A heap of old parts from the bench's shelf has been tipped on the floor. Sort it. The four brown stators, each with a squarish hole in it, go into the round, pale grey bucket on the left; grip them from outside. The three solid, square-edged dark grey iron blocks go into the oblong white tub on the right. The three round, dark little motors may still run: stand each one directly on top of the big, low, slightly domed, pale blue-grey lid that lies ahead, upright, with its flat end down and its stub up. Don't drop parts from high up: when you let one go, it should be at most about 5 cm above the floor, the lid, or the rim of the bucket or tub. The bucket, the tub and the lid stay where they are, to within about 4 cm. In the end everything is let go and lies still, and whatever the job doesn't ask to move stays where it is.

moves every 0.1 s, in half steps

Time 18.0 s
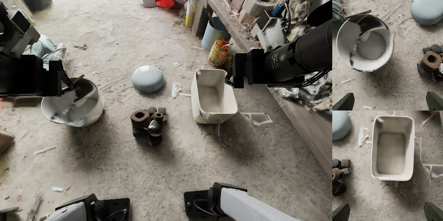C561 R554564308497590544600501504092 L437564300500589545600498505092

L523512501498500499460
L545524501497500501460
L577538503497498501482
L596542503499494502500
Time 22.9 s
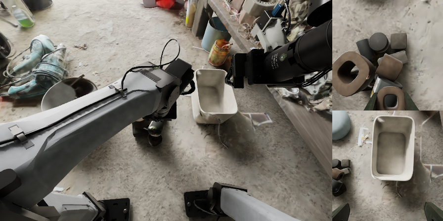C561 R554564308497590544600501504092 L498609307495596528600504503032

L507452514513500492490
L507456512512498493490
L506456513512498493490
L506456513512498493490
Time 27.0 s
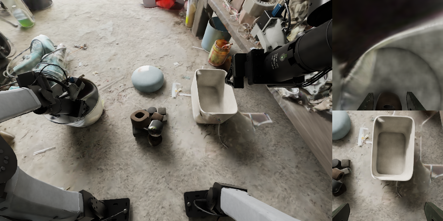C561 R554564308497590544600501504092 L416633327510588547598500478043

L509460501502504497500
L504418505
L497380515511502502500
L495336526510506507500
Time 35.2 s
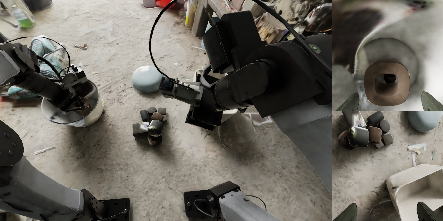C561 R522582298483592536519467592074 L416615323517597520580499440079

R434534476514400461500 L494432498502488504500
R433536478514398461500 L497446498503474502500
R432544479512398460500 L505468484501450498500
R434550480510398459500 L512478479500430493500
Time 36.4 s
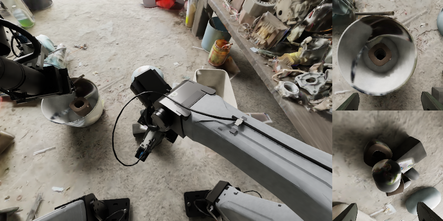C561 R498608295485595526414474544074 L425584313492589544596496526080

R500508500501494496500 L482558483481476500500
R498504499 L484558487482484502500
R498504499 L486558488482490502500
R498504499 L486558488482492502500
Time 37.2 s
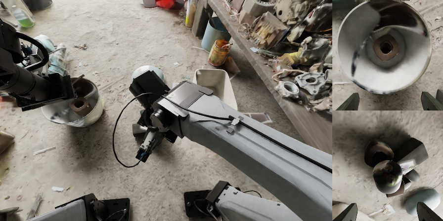C561 R498608295486596526413475542074 L423591310487593536594499535080

hold
hold
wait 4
R495524508
R490548515500504500500
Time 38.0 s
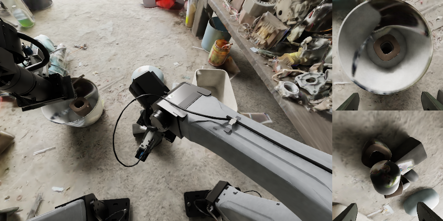C561 R497610296485595527413474542074 L423591310487593535594500535080

R492570516
R496578517
R498562513
R502546511
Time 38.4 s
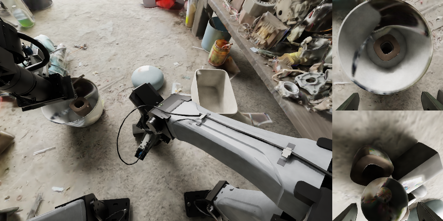C561 R495622298486595526413475542074 L423591310487593535594500535080

R502534511
R500530512
R506520506
R507510504
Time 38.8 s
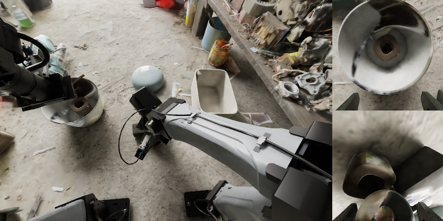C561 R494627299486596526413476542074 L423591310487593535594500535080

R507500504499502502460
R506500506499502502460
R503498507499502502460
R503498507499502502460
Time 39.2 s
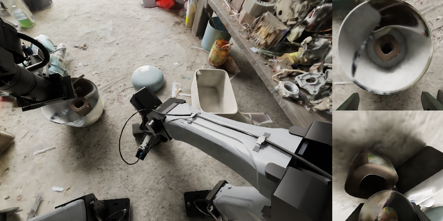C561 R495627299487596526412476542054 L423591310487593535594500535080

R503498507499502502460
R501486506
R501472506
R501446506
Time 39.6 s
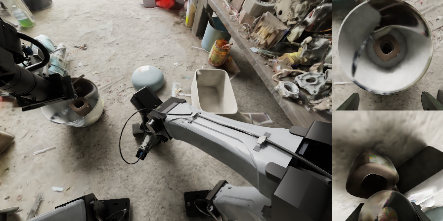C561 R496627298489597523412480543054 L423591310487593535594500535080

R499420509
R488402518509502508490
R475386531516500515490
R472398532518500517490
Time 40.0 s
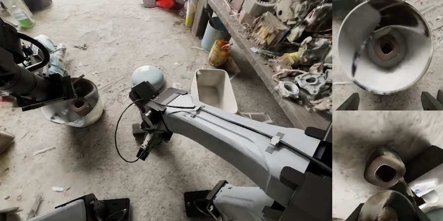C561 R497620297492598520411484544054 L423591310487593535594500535080

R478418526518500517490
R483438522515502514490
R486444517513502513490
R485444519513500513490
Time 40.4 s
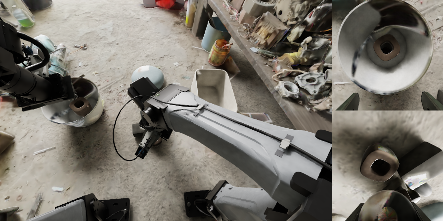C561 R497619297491598520412483544054 L423591310487593535594500535080

R485444519513500513490
R486450517513500513490
R488468511509500508490
R495488504
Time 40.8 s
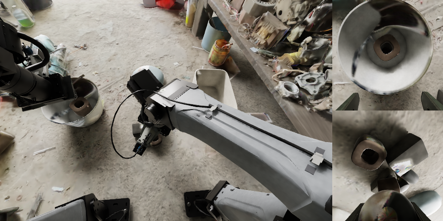C561 R495612300486596526413476543054 L423591310487593535594500535080

hold
hold
hold
R494500520497510508490
R488498540496520517490
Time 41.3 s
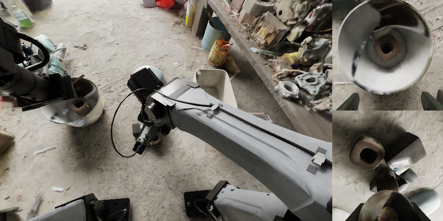C561 R495611301484595527414474544054 L423591310487593535594500535080

R481498573492538533490
R473504592488554547490
R469506599482564557490
R465504597478568562490
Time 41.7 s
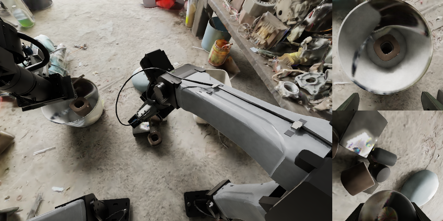C561 R493610318471590533438456565054 L423591310487593535594500535080

R461500596477570568490
R460498598476570570490
R461496596473570573490
R460496598473570573490
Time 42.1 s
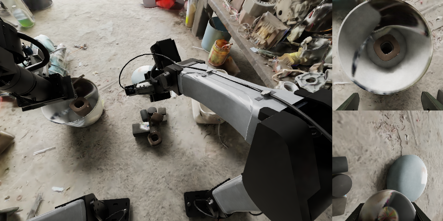C561 R488608336455578543482445581054 L423591310487593535594500535080

R461492596472572575490
R461492599471572577490
R465490601473572578490
R467490605473572578490
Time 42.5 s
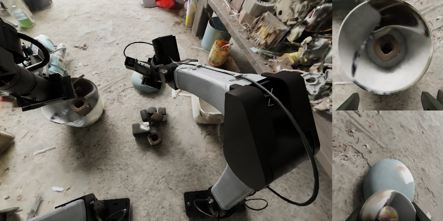C561 R483606354447563557532452582054 L423591310487593535594500535080

R471490603474570576490
R476490602473570573490
R481490598477568568490
R483490594482566564490
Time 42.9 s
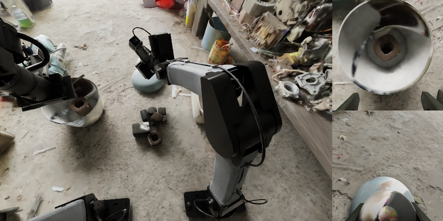C561 R479605370449552569570477568054 L423591310487593535594500535080

R487498585486556553490
R486506572488544544490
R485514555491532532490
R484518542496522524490
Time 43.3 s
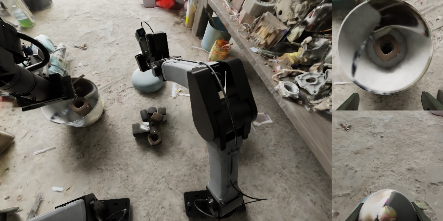C561 R479607381456548576585496552054 L423591310487593535594500535080

R485516526502514516490
R485514516502508511490
R486512510503506507490
R486510507503504507490
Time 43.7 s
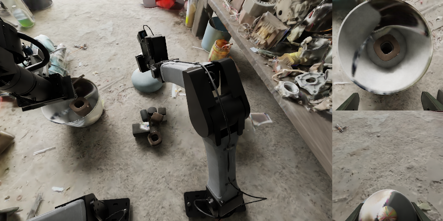C561 R479610383457547577587499549054 L423591310487593535594500535080

R486506507504504505490
R485504505504502505490
R485502505504502505490
R487502506504502505490
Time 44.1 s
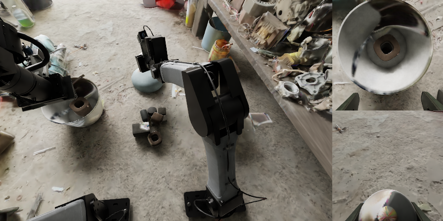C561 R478610383457547577587499549054 L423591310487593535594500535080

R486502503504502505490
R486504503
R490506501
R493508500
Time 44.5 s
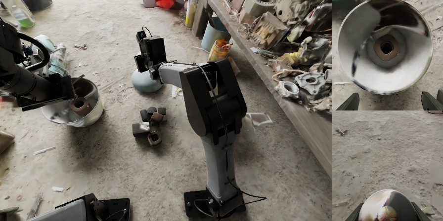C561 R477611383457545578587500549054 L423591310487593535594500535080

R499504502
hold
R503496502
R502496501
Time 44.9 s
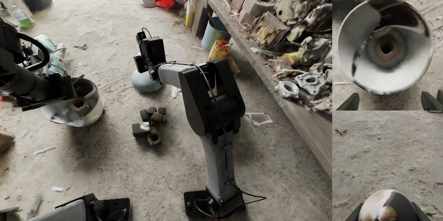C561 R476611383457545578588500548054 L423591310487593535594500535080

hold
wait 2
R500508500
R500518500
R501532498
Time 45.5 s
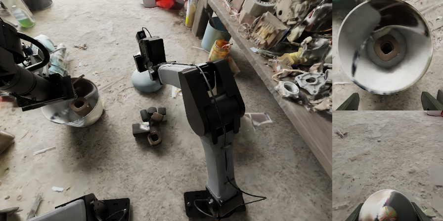C561 R476610384456542580588500548054 L423591310487593535594500535080

R503550495
R505564492493500496490
R506572487492500495490
R506574487492500495490
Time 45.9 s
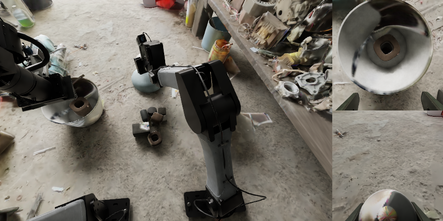C561 R476614385456541580588500548054 L423591310487593535594500535080

R506570487492500495490
R506560487492500495490
R506552487493500496490
R505540489495500497490
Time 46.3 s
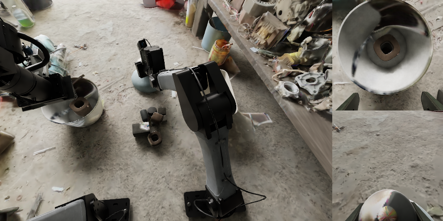C561 R476619385457542580588500548054 L423591310487593535594500535080

R505534489493500496490
R506534487493500496526
R503532488493500496526
R504534486493500496521
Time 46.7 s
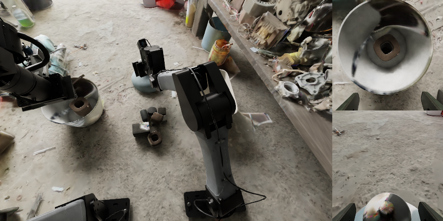C561 R476618386456539581588500547078 L423591310487593535594500535080

R507544483487500494500
R507542483487500494500
R505540484489500495500
R502498489495500497500
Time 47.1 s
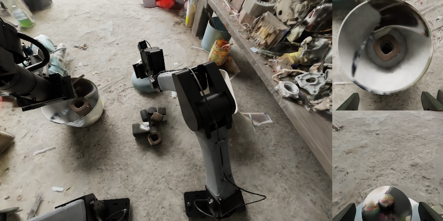C561 R476621384457543580588500547078 L423591310487593535594500535080

R501456496498498499500
R507408493499502502500
R513356492502504504500
R555350467498514503500 L527504499499494497483
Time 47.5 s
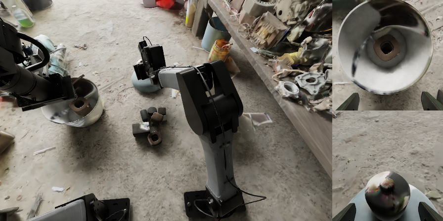C561 R479618379460553575589501546078 L423591311487593535594500535075

R596372441489522502500 L557508497499486494483
R631412416478530500500 L599514491498472489491
R654448412471534497500 L621510486498458489500
R658464412469536496500 L642508481497444486500
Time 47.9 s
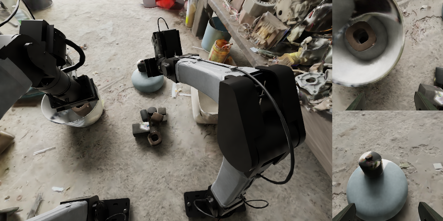C561 R498605364472566570594504534078 L443595311491595530592497539063

R654460412472536496500 L647508480500434486500
R649454411473536497500 L649512481498428484500
R647452410473534497500 L647518487497424483500
R647454410474534495500 L650514498498422484500
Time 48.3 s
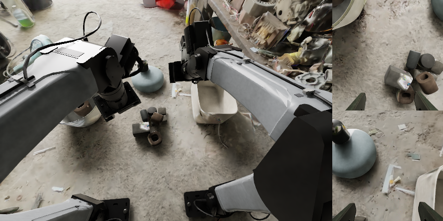C561 R523600346488581557599505515078 L471600306490597521580495560063

R646456412474532495500 L654504503504422483500
R639460416474530495500 L641516507505424484500
R632458424477528495500 L629532508504428483500
R604452447487520494500 L572550514504444491500
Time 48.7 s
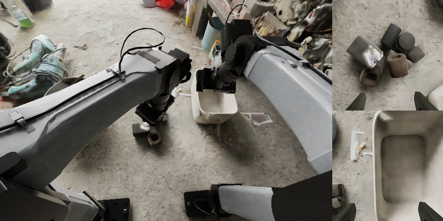C561 R547598328500592538600502494078 L496607306490598516558493581063

R583452461493514496500 L528558519504462493500
R549460484501506496500 L502534516505478496500
R526468500505500496500 L489520502499488502500
R510472507508498498500 L489508502499492502500
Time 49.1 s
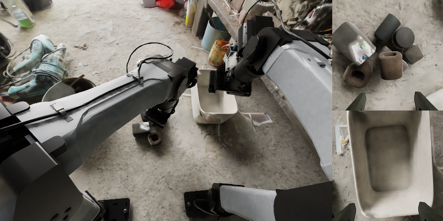C561 R554595324503594534599500490078 L499612307491598517549489587063

R508474505508498498500 L489504505499494502500
R508476505508498498500 L491504503
R508476505508500498500 L491504503
R508478505506500499500 L491504503
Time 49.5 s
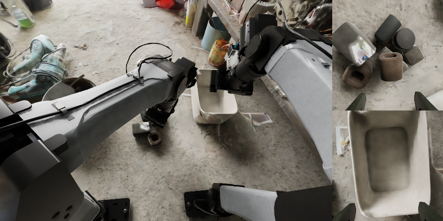C561 R554593324504593536600500490078 L499612308491598517548489587063

R504484505 L492502502
R502494501 L494500501
hold
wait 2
L497522505
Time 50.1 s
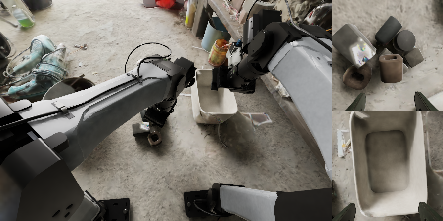C561 R555592325504593537600500490078 L498613308490598517547489588063

L495546511502498501500
L492566512
L489572510
L490556508
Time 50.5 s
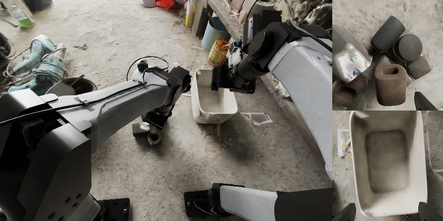C561 R555592325504593537600500490078 L498623310490598517545489589063

L491542506
L496532507
L496530507
L498520503
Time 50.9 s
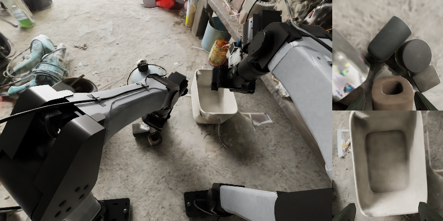C561 R555592325504593537600500490078 L497629311490598517544489589063

L497510501
L499502502500504500460
L501502503500504500460
L499502502500504500460
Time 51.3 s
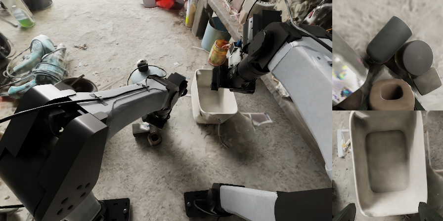C561 R555592325504593537600500490078 L497630311490598517544489589042

L498502499499504502460
L498502499499504502460
L498488499
L498476499
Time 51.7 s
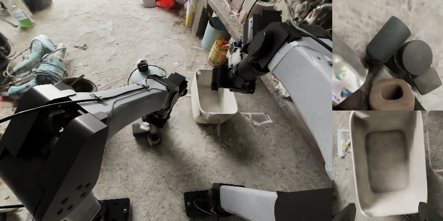C561 R555592325504593537600500490078 L497630311490598517546490588042

L499450502
L501424503
L510404518511500495490
L514392530517498492490
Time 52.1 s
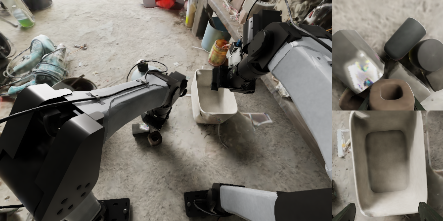C561 R555592325504593537600500490078 L494626307485599508547500588042

L517406535521498490490
L519420536522498488490
L517430533522500488490
L515434529521500490490
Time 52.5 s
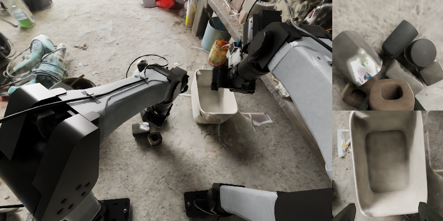C561 R555592325504593537600500490078 L495623308486599508547499589042

L515434529521500490490
L516436527521498490490
L512440525518498490490
L508456517514498493490
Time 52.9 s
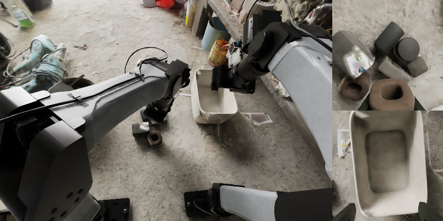C561 R555592325504593537600500490078 L497615311490598516546490588042

L503478509508498498490
hold
L500504500
L501504498
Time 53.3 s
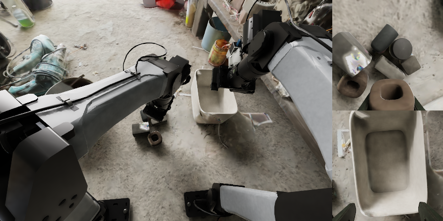C561 R555592325504593537600500490078 L496614311490598518546489588042

L503504499
L480494506
L456482512
L421460522
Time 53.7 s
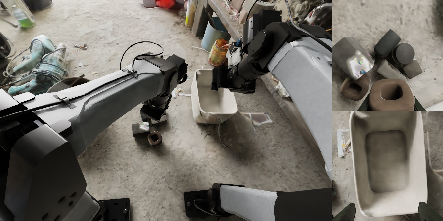C561 R555592325504593537600500490078 L492614312488598516544491589042

L399440530
L382420537504508498490
L377414541505512496490
L370432541502514497490
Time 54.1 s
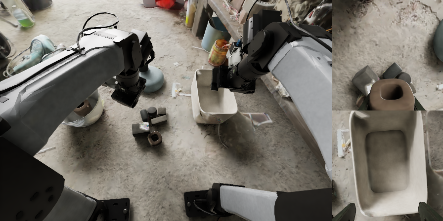C561 R555592325504593537600500490078 L470602318487598516540491591042

L367452542497516498490
L363476541494518498490
L362494546495518497490
L361522552495520497490
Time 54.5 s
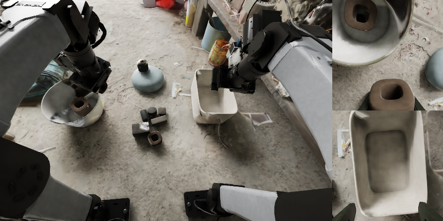C561 R555592325504593537600500490078 L440595326486598516538490592042

L359538551492520497490
L379572545493520496490
L400602542496520495490
R472508491498480496487 L450620522493518493490
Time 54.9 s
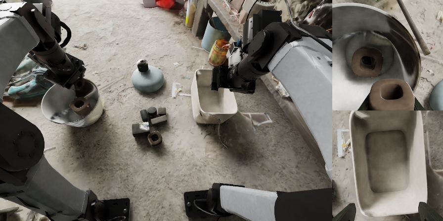C561 R555592325504593537600500491075 L420602333484597519540489591042

R444514483494462494487 L491636499488518490490
R405526469489434488494 L514622485486514488490
R377532458487414484500 L522600488489512488490
R364534452486402481500 L520566492492508490514
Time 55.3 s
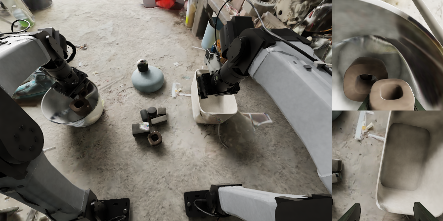C561 R540596321498595531597495523066 L419616333486598517543491590042

R364534449484398480500 L516546494494508491513
R367534448484396480500 L515514495494508491511
R367542451484396480500 L515488491494508491500
R367546455483396479500 L515452491497512493500
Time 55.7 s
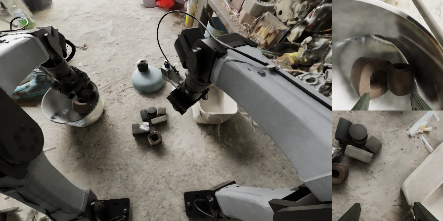C561 R517601312492598520569491571066 L419613332487598516544491590053

R365544457483396479500 L514428493502516497500
R364534463486396481500 L516428472506542506500
R364532463488394482500 L518442454507564514500
R374538465489400483500 L522464416501588520500
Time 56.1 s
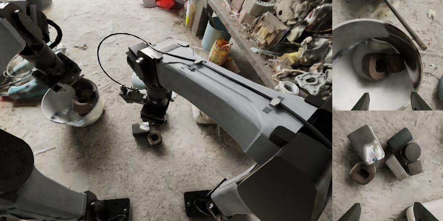C561 R494607305496600506521495598066 L420595328483595528560487579053

R382544468490406486500 L524486394495600526500
R422556480492430490500 L521504394491598525500
R454564489494454494500 L520510411490592522500
R481546497498474496500 L521528449488568511500
